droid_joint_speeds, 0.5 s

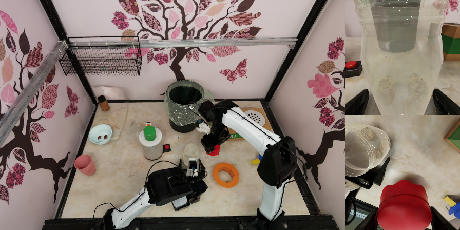R joints 30 110 103 -86 0 -7, 299 -128 164, -6 -3 -100, 60 -80 -1, 67. L joints -69 138 50 75 -68 -13, 296 -28 31, 100 -2 -7, -2 -100 -2, 91. Camera -132 62 905, 65 0 -76, -2 -100 -1

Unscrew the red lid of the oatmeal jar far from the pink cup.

[-0.25, -0.30, -0.46, 0.16, 0.00, -0.26, 0.72, -0.17, -0.20, -0.12, -0.24, -0.14, -0.13, 0.00]
